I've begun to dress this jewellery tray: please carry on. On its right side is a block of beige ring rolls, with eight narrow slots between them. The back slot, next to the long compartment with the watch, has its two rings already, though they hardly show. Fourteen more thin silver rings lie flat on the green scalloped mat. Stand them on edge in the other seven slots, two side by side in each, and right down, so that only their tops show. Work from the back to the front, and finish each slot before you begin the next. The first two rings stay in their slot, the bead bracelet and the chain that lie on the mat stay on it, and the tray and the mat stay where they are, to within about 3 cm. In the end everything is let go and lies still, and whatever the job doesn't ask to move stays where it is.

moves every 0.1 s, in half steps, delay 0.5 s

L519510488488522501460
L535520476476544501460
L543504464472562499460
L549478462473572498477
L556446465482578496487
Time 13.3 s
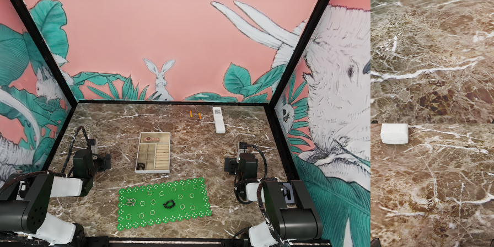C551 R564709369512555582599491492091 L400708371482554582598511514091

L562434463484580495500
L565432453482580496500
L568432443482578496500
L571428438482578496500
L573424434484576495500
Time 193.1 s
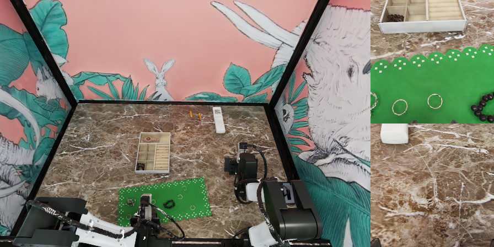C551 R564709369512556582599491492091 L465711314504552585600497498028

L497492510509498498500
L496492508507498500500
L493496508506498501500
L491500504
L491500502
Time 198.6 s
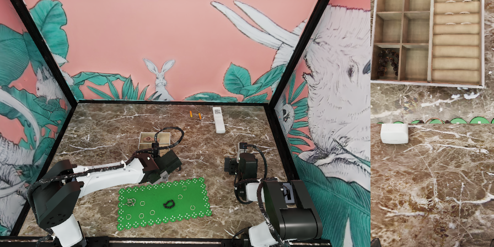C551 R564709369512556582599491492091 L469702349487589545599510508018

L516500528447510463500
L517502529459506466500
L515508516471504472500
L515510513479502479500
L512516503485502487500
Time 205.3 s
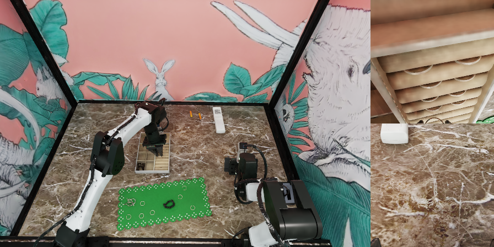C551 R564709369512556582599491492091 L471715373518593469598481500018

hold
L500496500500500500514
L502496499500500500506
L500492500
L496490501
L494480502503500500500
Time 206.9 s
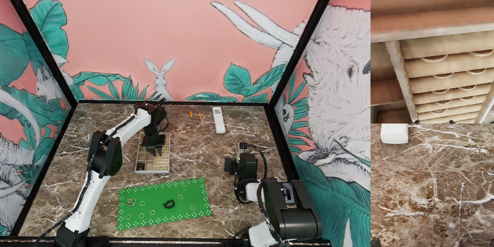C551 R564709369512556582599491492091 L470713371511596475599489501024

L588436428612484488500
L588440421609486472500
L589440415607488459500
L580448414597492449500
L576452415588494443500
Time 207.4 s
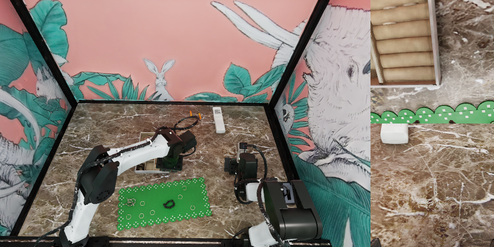C551 R564709369512556582599491492091 L484705349486597519599515496024

L564460429573496447500
L554468439559498452500
L537488459546498468500
L523508470537498482500
L512514483527500492500
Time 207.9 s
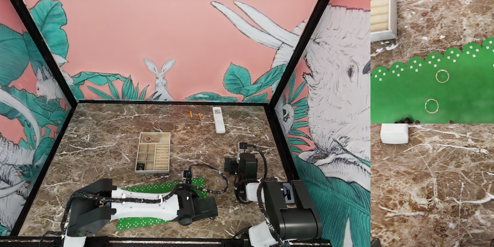C551 R564709369512556582599491492091 L500704322497574567600508496024

L507514490522500499500
L504512509517496499500
L503516520515494503500
L504512525514494502500
L508504524514494499500
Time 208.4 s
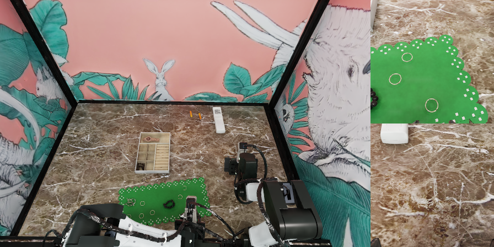C551 R564709369512556582599491492091 L508705309512555583599491491024

L510492520515494496500
L512486516514496495500
L511482512514498495500
L510480510514498495500
L510480510514498495500
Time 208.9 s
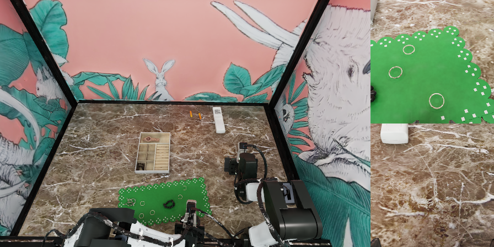C551 R564709369512556582599491492091 L507711309509553584600495492024

L510480510514498495500
L509482508512498496500
L506488508509498498500
L502494503
hold
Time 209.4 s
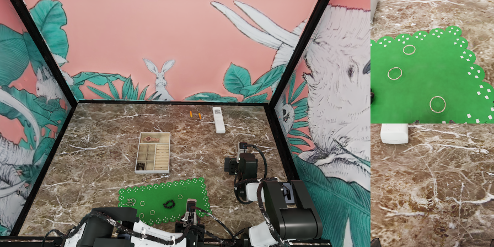C551 R564709369512556582599491492091 L507712310508553584600495493024

hold
hold
hold
hold
hold
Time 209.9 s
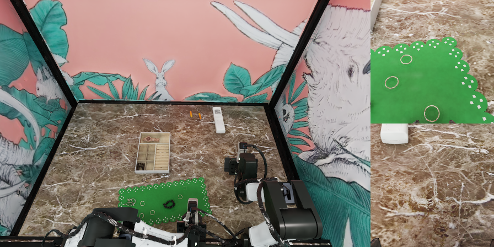C551 R564709369512556582599491492091 L509710311509548587600493494024

hold
L501508504498500501505
L503514510498498501505
L503522518500496503500
L506526521500494503500
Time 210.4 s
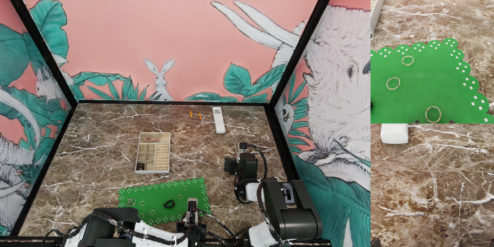C551 R564709369512556582599491492091 L508709311508548588600494494024

L506526518
L507524515500496503500
L506522511
L507522510500498503500
L503522508
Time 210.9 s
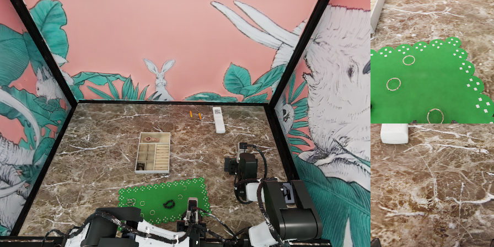C551 R564709369512556582599491492091 L508712313506548588600496496028

L503518508500498503500
L504514505
L504512502
L501508502
L498506501
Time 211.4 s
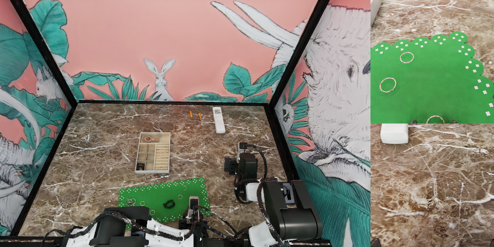C551 R564709369512556582599491492091 L509717316502548588600499498028

hold
hold
hold
hold
L500502500498500501485
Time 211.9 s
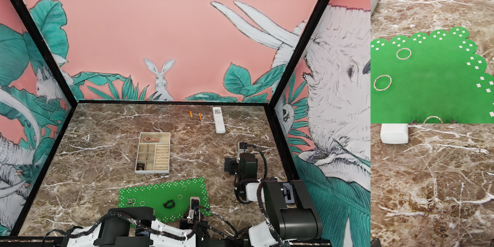C551 R564709369512556582599491492091 L509719316501548588600500499028

L500500500498500501485
L500500500498500501491
hold
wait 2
L500486500498500501506
L500472497
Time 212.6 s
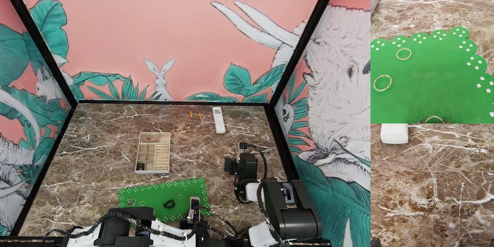C551 R564709369512556582599491492091 L509719316501548588600500499018

L495460506493500500500
L489448516486498501500
L478436540468496507500
L466426558454494512500
L453430584432496517500
L443438594415500520500
L432454589395512517500
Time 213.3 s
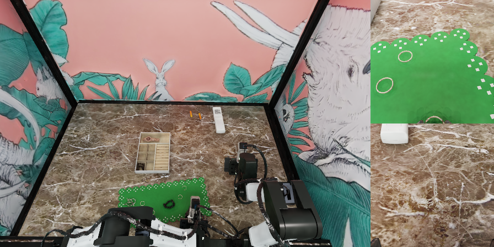C551 R564709369512556582599491492091 L509718317499548588600502499018

L428466577380522511500
L433472561376532492500
L442472549375538475500
L453488541387540458500
L463502533396540446500
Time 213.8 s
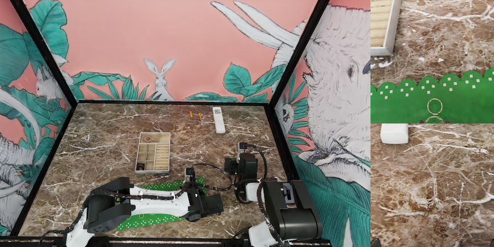C551 R564709369512556582599491492091 L500707336486573567599511509018

L474510522416532443500
L488500524438526442500
L499500516460518450500
L507500515472512461500
L514508505482506473500
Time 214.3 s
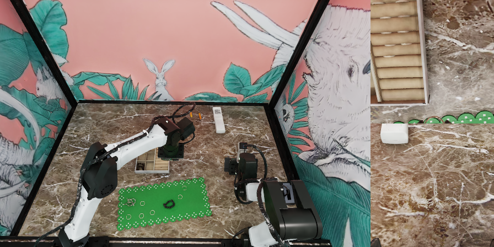C551 R564709369512556582599491492091 L484701363499600509600501499018

L515512506488504481500
L517516492489502488500
L516518491490502490500
L514514489490502490500
L514512489490502490500
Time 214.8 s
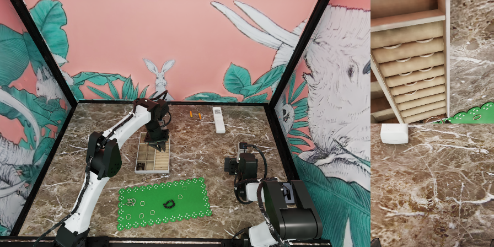C551 R564709369512556582599491492091 L476706375522595480597477497018

L514510489491502492500
L514504489493502490500
L516496491494500489500
L516490491494500489500
L516490491494500489500
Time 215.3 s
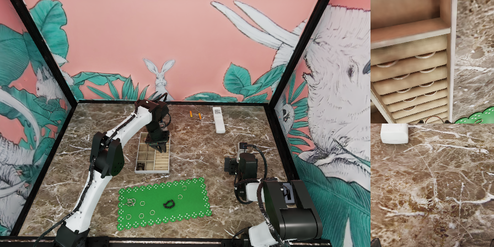C551 R564709369512556582599491492091 L476710375523594476597475497018

L516490491496500491500
L514490492496500491500
L512492493496500491500
L511492494498502494500
L505494496
L503496498
